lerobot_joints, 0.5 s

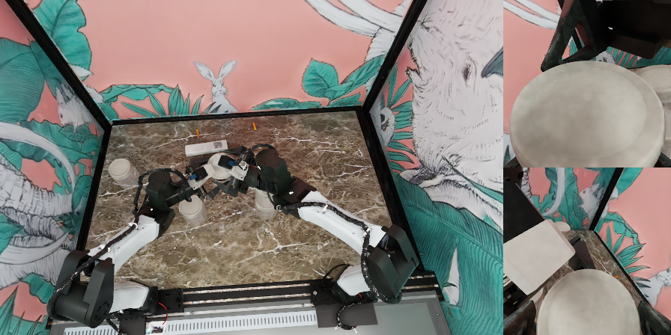R joints 43 84 66 3 -16 -25, 323 47 293, 50 82 -28, 85 -41 32, 91. L joints -25 80 39 35 38 23, 340 62 242, 51 -86 -9, -83 -46 -32, 84. Camera -82 -28 992, 49 -1 -87, -6 -100 -2
{"right_j1.pos": 42.6, "right_j2.pos": 84.4, "right_j3.pos": 65.6, "right_j4.pos": 2.7, "right_j5.pos": -15.8, "right_j6.pos": -25.0, "right_grip.pos": 100, "left_j1.pos": -25.1, "left_j2.pos": 80.3, "left_j3.pos": 38.6, "left_j4.pos": 35.0, "left_j5.pos": 37.8, "left_j6.pos": 23.4, "left_grip.pos": 92}

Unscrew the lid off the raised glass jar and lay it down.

{"right_j1.pos": 40.7, "right_j2.pos": 85.1, "right_j3.pos": 68.2, "right_j4.pos": -1.6, "right_j5.pos": -21.2, "right_j6.pos": -27.6, "right_grip.pos": 72, "left_j1.pos": -23.2, "left_j2.pos": 81.3, "left_j3.pos": 40.8, "left_j4.pos": 29.5, "left_j5.pos": 42.3, "left_j6.pos": 25.8, "left_grip.pos": 72}
